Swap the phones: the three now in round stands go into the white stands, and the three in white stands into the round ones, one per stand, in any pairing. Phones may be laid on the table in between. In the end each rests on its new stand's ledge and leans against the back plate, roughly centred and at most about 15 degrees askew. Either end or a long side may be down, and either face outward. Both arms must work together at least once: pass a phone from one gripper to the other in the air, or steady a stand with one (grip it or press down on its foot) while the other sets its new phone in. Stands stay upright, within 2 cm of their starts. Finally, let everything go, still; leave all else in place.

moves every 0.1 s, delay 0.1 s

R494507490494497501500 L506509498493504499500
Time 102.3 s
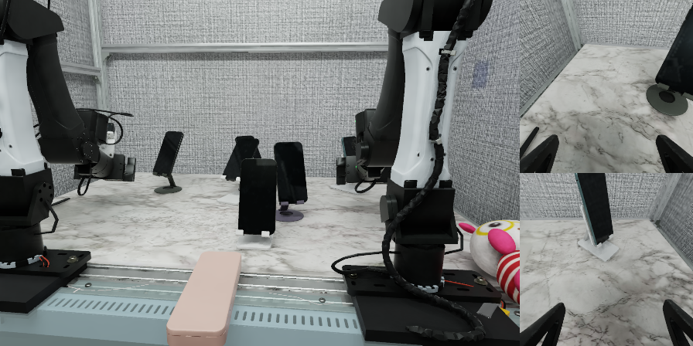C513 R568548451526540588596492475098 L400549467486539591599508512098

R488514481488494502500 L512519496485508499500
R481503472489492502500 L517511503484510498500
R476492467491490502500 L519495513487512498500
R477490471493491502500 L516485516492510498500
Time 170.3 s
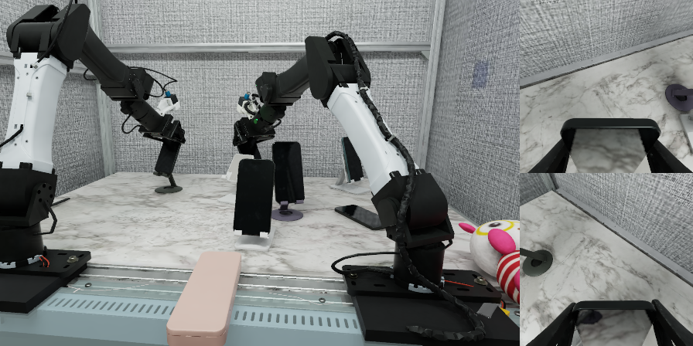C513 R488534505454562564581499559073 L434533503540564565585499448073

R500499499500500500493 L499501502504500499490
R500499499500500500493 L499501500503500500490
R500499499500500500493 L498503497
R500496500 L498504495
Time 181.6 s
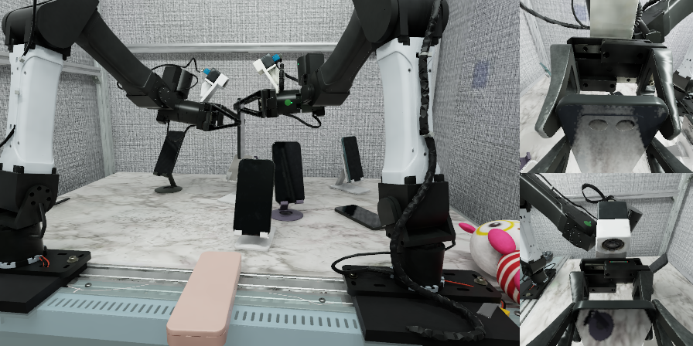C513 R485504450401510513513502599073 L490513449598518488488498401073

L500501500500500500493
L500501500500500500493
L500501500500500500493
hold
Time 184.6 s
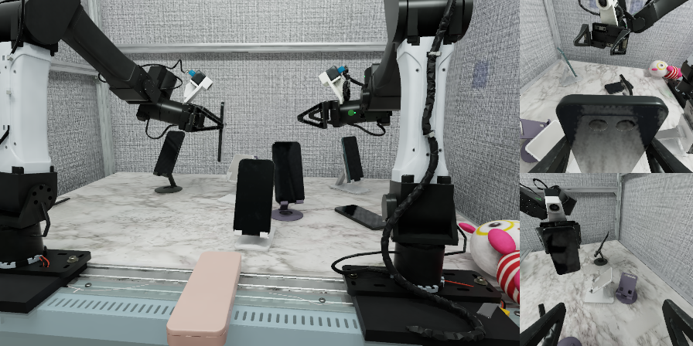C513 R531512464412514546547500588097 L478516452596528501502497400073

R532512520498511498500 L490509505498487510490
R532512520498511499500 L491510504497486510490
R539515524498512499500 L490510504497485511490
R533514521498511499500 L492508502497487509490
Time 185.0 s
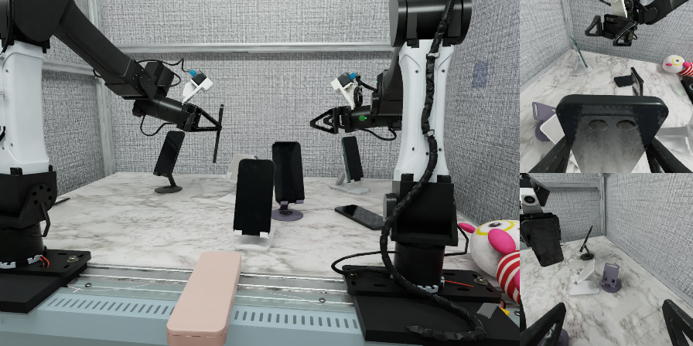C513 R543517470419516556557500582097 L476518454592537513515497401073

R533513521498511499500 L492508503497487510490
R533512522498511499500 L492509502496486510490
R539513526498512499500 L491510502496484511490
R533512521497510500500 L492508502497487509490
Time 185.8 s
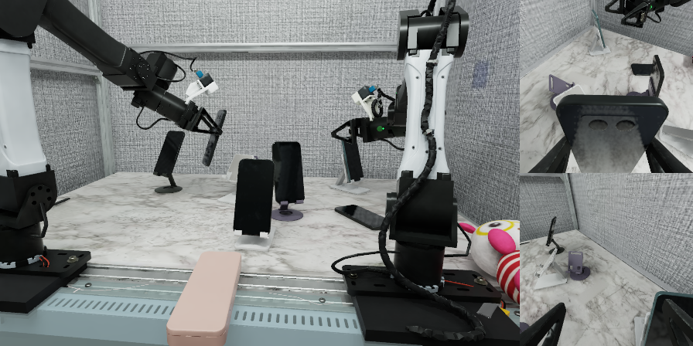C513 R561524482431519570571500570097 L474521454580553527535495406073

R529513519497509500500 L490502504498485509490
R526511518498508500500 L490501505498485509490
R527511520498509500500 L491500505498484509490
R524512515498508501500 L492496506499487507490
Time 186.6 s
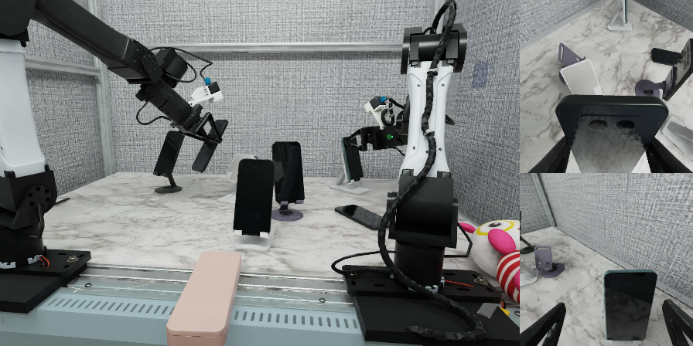C513 R572529491440521578579500561097 L472525453563568536554495416073

R513508506498504501500 L493489508502489504490
R510507504498503501500 L494489507500487506490
R508504503 L495488507499484507490
R507502503 L498486508499483507490
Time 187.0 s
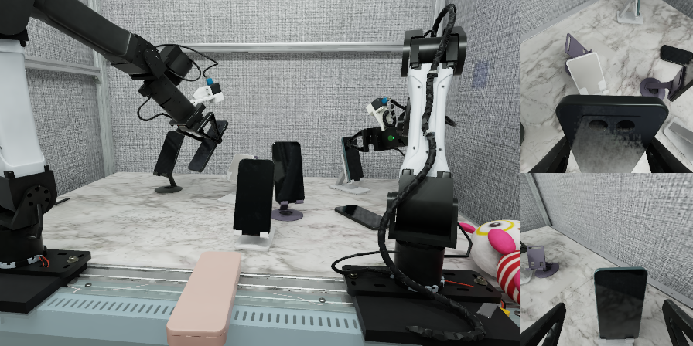C513 R574531492442522578580501559097 L471524453556573540561496421073

R507502503 L497490509498483508490
R507502502 L497496510498485507490
R506503502 L497499511498487506490
R503504501 L496502509499490505490
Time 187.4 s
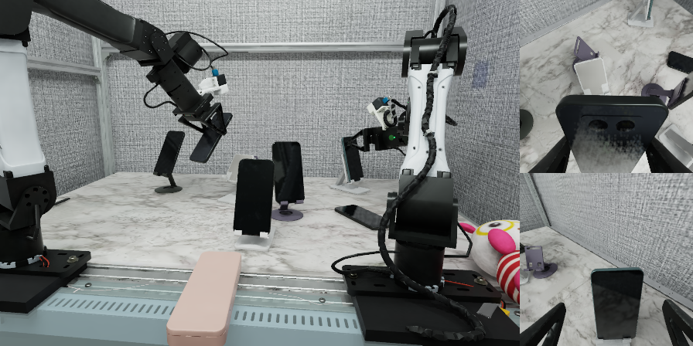C513 R575531492443522579581501558097 L473521453548576544569498428073

R501503500 L496501509500493504490
L496500509501495502490
L497499509502496502490
L497499509502496502490
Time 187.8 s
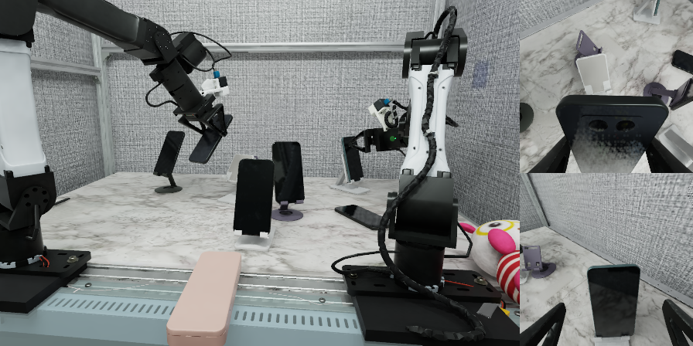C513 R576531492443522579581501558097 L472521453546578543571498430073

L497499509502496502490
L498498508502497501490
L499499505
L499499503
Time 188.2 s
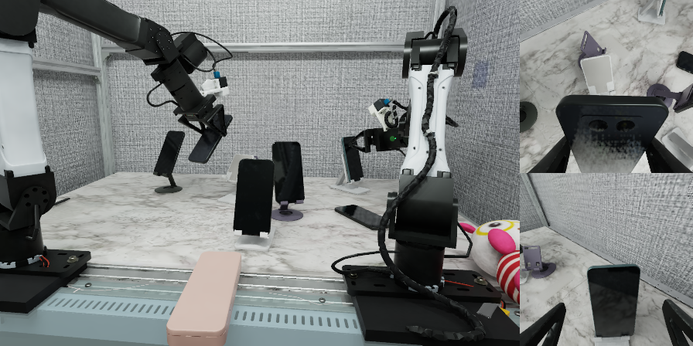C513 R576531492443522579581501558097 L472521455543578545573500431073

L500498503
L500498502
L501498502
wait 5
R495501511501501500500
R491502522502503499500
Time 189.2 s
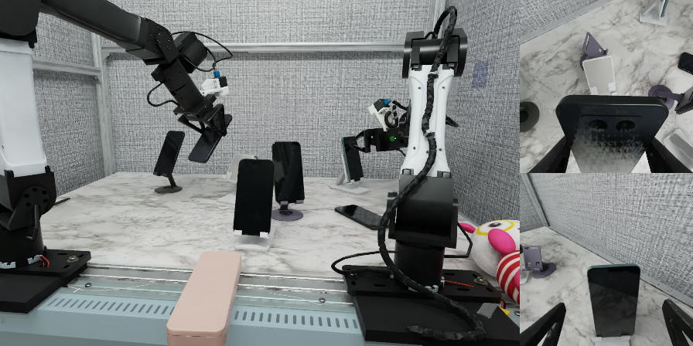C513 R576531492443522579582502558097 L472521455543578546573500432073

R485504528502503499500
R481505529502501499500
R482503524
R490500518503500499500
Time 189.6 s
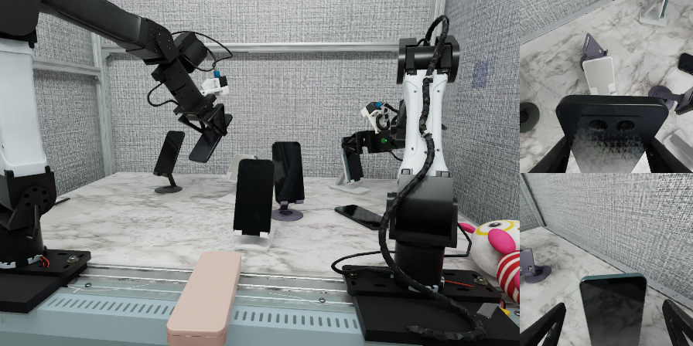C513 R570534500444523579582503557097 L472521455543577546573500432073

R495498513504501499500
R498497509504501499500
R499496507503501499500
R498496507503500499495
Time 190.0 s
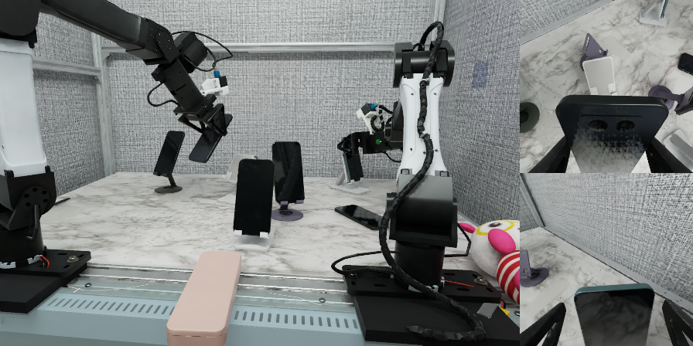C513 R570535501444522580582502557096 L472521455543577546573500432073

R498496506503500499495
R497497506503500499494
R497498506
R497498505502500499495
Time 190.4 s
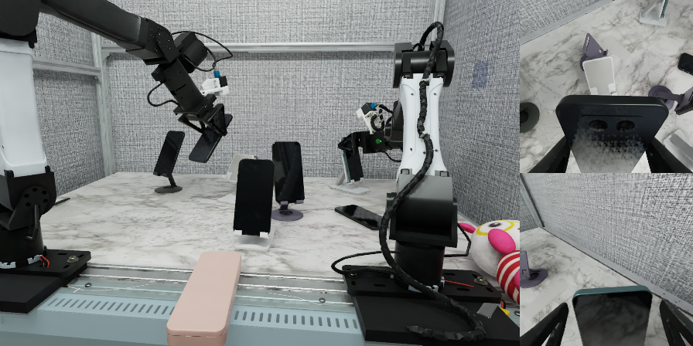C513 R570534502445522580582501557090 L472521455543577546573500432073

R498498504
R499497502501500499486
R500498501501500500486
R500499500501500500486
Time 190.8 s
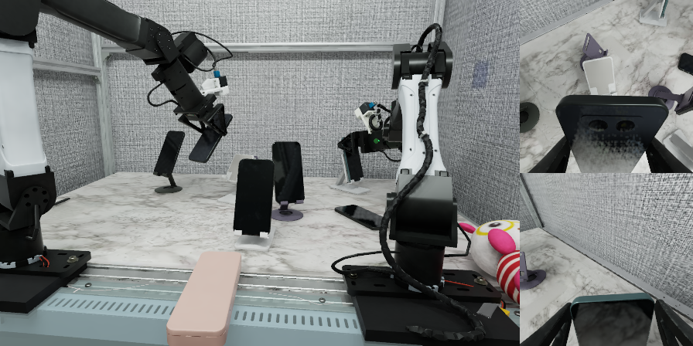C513 R570534503445521581582500557074 L472521455543577546573500432073

R500500500500500500486
R500500500500500500486
R500500499500500500486
R500500499500500500493
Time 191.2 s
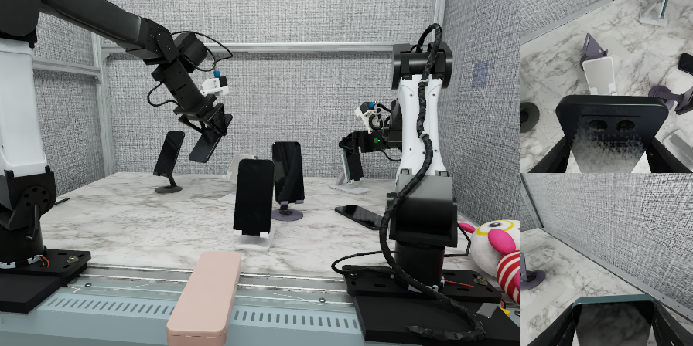C513 R570533503445521581582500557071 L472521455543577546573500432073

R500500499500500500493
R500497500500500501493
R500493500
R499490500501500501490
R499486500502500502490
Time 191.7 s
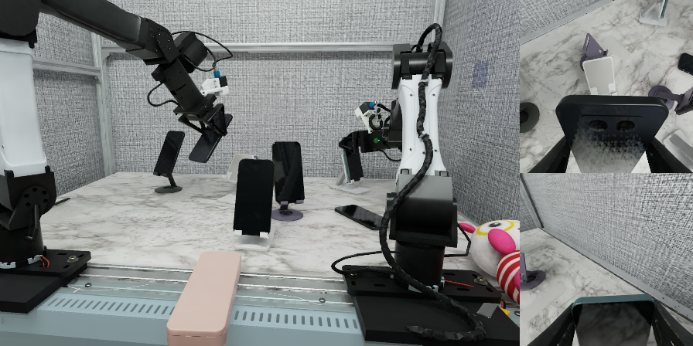C513 R570533503445521581582500557071 L472521455543577546573500432073

R499484500503500502490
R499481500503499502490
R499481500504499501490
R499482500504499500490
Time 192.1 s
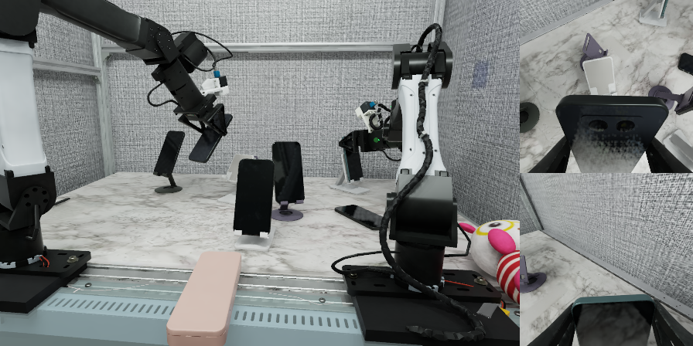C513 R570533503445520581583503556071 L472521455543577546573500432073

R498482500504499499490
R498482500504499499490
R499482500504499499490
R499482500504499499490
R499483500504499499490
R499483500504499499490
R498483500504499499490
R498484500504499499490
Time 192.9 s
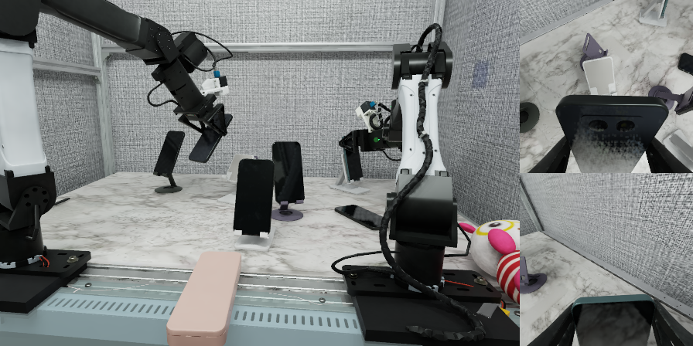C513 R570533503445520581583503556071 L472521455543577546573500432073

R499485499504499499490
R499487499503499499490
R499492499
R499498500
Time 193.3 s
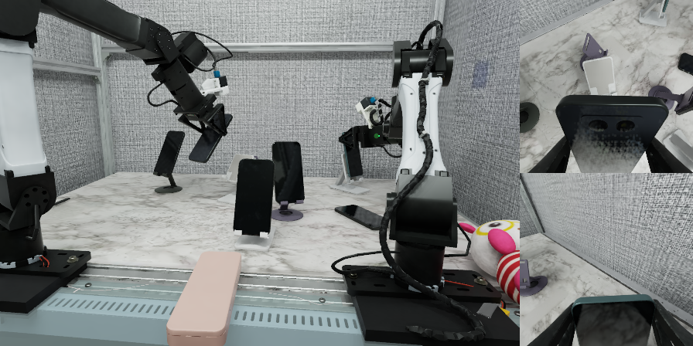C513 R569528503444518581582500557071 L472521455543577546573500432073

R500502500
R500505500
R500505500
R500504500
R500504500
R500504500
R500504500
R500504500
R500504500
R500497500500500502490
R499490499501499503490
R501486497502499503490
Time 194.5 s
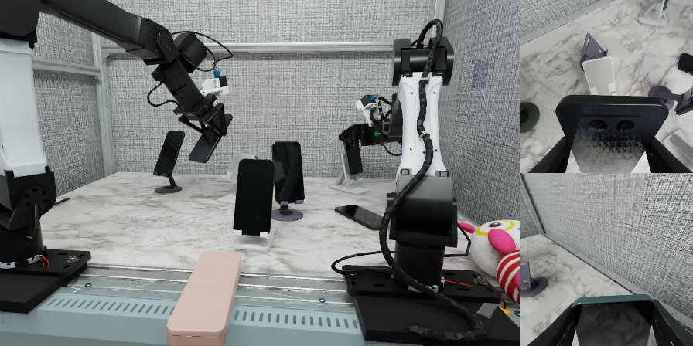C513 R569528503444517581582501557071 L472521455543577546573500432073

R502482494502499503490
R504480490501500501490
R504479485500501499490
R496484479496502497490
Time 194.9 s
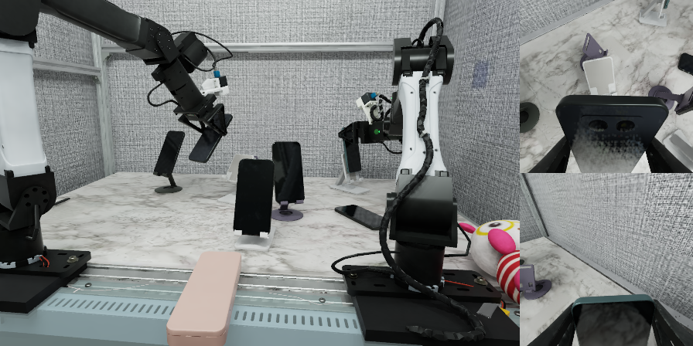C513 R568523502443516581582501558071 L472521455543577546573500432073

R489495474492503496490
R478506474489502495490
R470514476487502494490
R467517480487501495490
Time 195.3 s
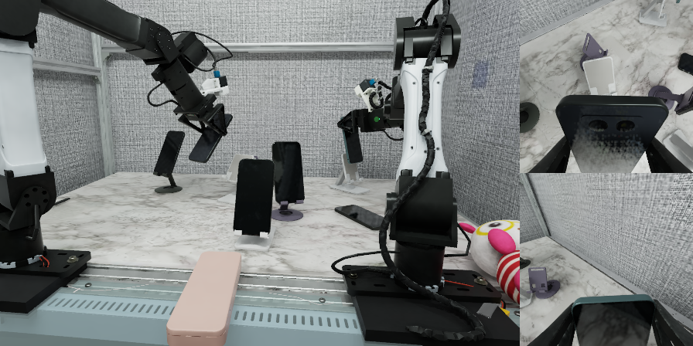C513 R563518495444521580582499557071 L472521455543577546573500432073

R464519483488501495490
R466518485488501494490
R465518486489501494490
R476516489491501495490
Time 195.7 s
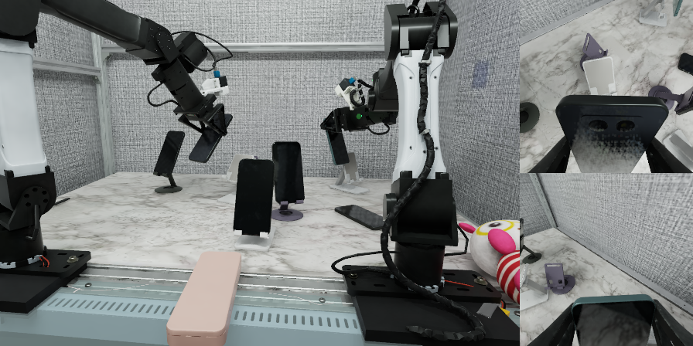C513 R549519492443531576580500560071 L472521455543577546573500432073

R475516492492500495490
R473516494492500495490
R467516495492499495490
R472511496494499496490
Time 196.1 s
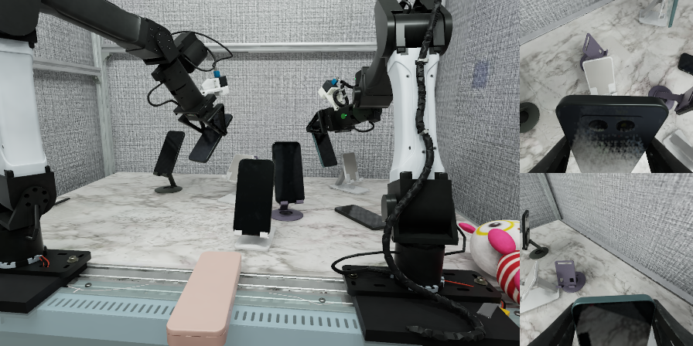C513 R538522490442538572578501562071 L472521455543577546573500432073

R471507499495498496490
R472505503496499495490
R468504507497498495490
R475507506497499495490
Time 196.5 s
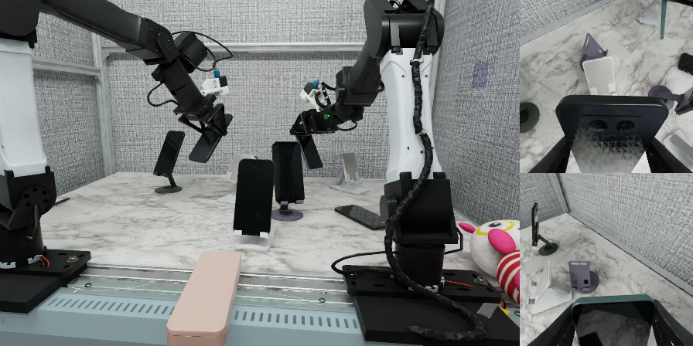C513 R526521490440541568575501566071 L472521455543577546573500432073

R477515506495499496490
R483524507493500496490
R485527508493500496490
R487526508493501496490
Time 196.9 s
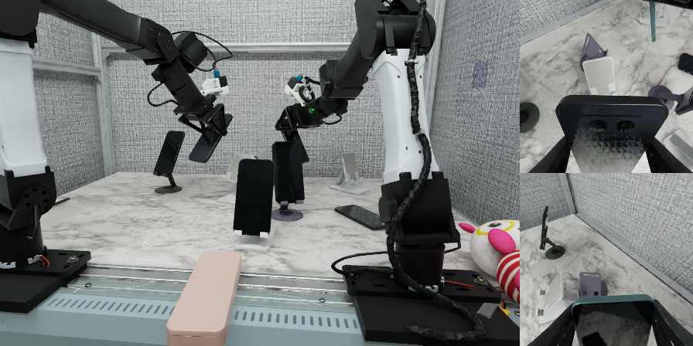C513 R517521491438543566572499569071 L472521455543577546573500432073

R489523506494500496490
R491520506496500497490
R494518507496501497490
R495519506496501497490
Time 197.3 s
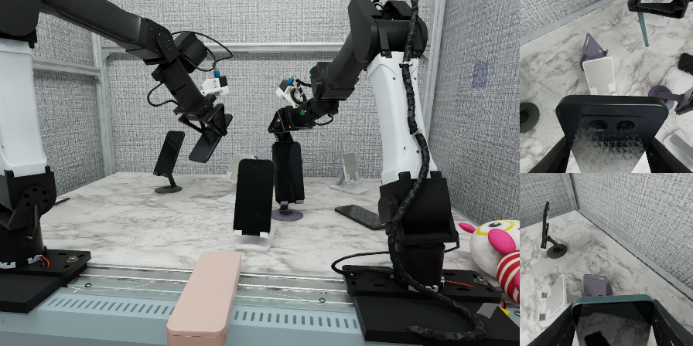C513 R512522491438545564571500570071 L472521455543577546573500432073

R494519507496501497490
R494519506496500498490
R494519506496500498490
R497520506496501498490
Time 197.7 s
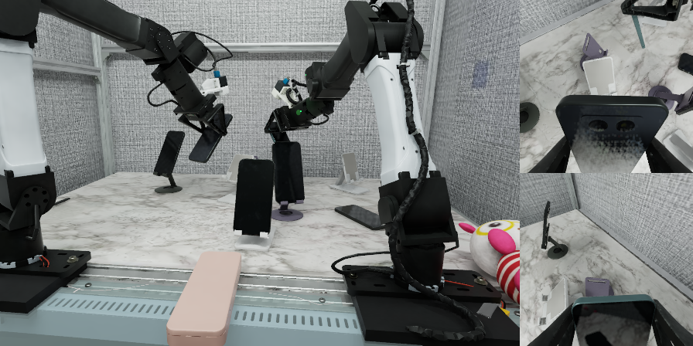C513 R510522492437546563570499571071 L472521455543577546573500432073

R499519505496501498490
R501518504497501498490
R502517504497501498490
R503517504497501498490
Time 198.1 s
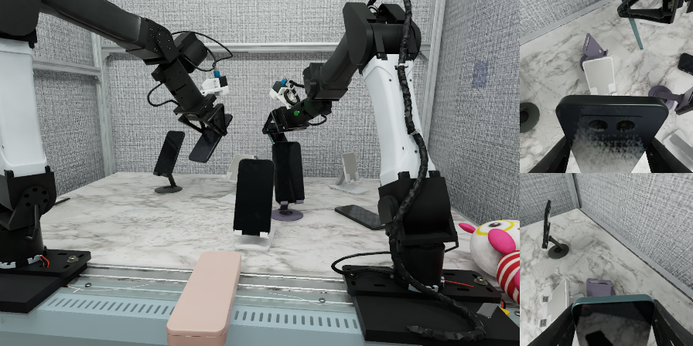C513 R509523492437546562570499571071 L472521455543577546573500432073

R503517504497502498490
R503516504497501498490
R502511502
R501504501
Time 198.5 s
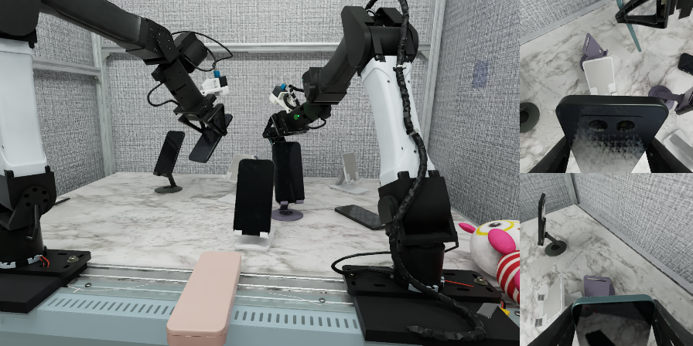C513 R509527493438549561571501571071 L472521455543577546573500432073

R501498501
R500496501
R500497501
hold
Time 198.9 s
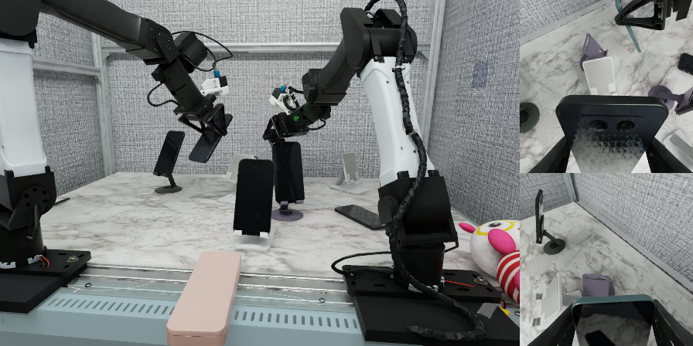C513 R509527493439550561571500571071 L472521455543577546573500432073

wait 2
R497497505500504501490
R495494511500509501490
R483489516501510502490
R472487519502510503490
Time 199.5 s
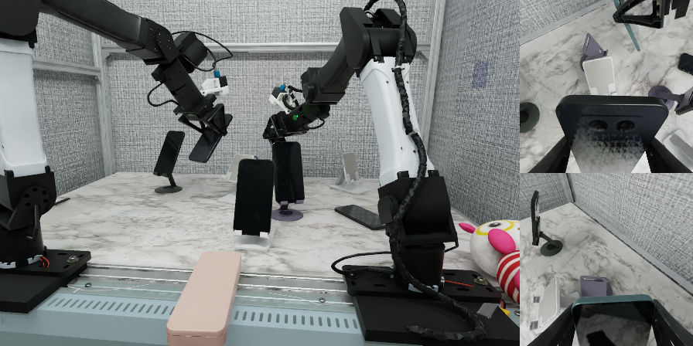C513 R508526495442550565574499567071 L472521455543577546573500432073

R466487521503510504490
R466488522503510504490
R470489523503510504490
R472487524504510504490
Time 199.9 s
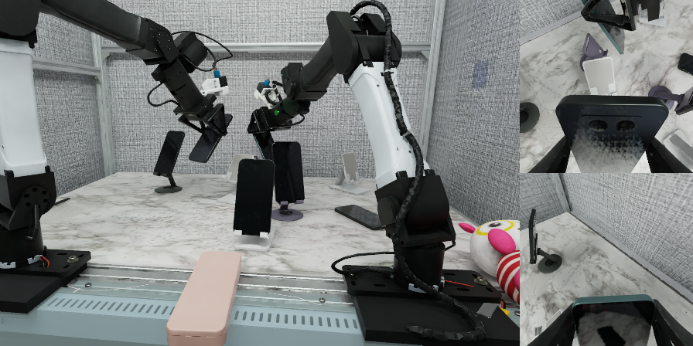C513 R496522501445547569577499563071 L472521455543577546573500432073

R475490522504508503490
R476493520504506503490
R483503516503504503490
R490511514502504503490
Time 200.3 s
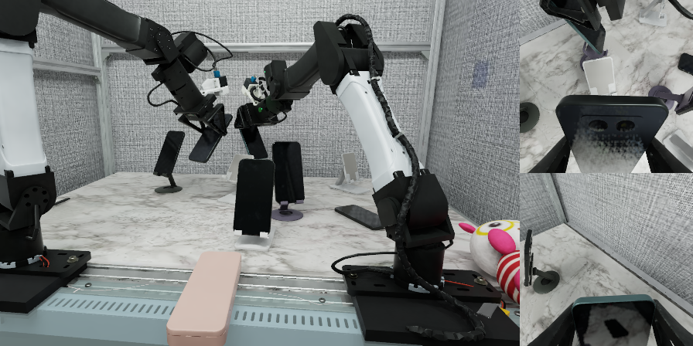C513 R487520506447543573580497560071 L472521455543577546573500432073

R497515509501503502490
R499513508502503502490
R500509505502502502490
R501509502502502502490
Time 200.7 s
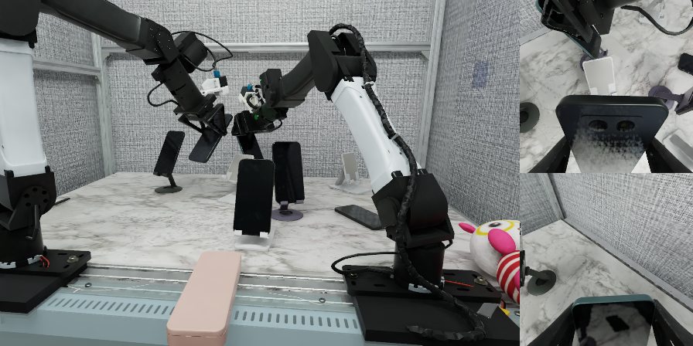C513 R486525508448544573581497559071 L472521455543577546573500432073

R502515500
R504520497
R504519497
R504514497500502502490
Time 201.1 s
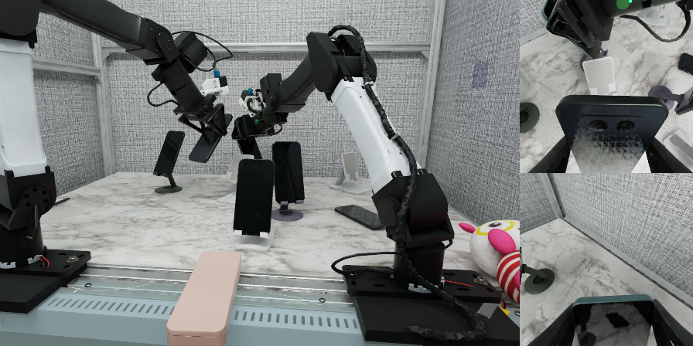C513 R487531507448546572581498559071 L472521455543577546573500432073

R503506499502502502490
R503503499502502502490
R503502498502502502490
R503502498502502502490
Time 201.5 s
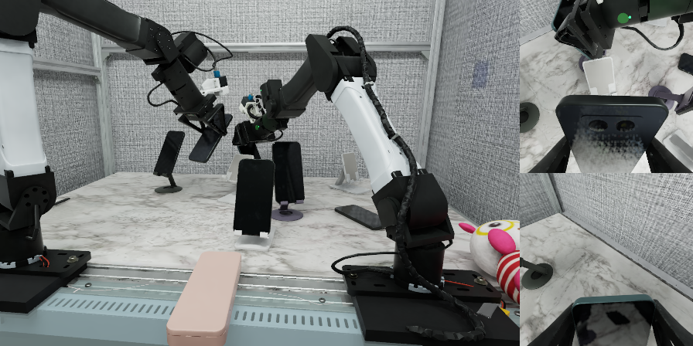C513 R487534506448546572581498559071 L472521455543577546573500432073

R504501497502501502490
R505499496502501502490
R505500495
R506501494499501501490
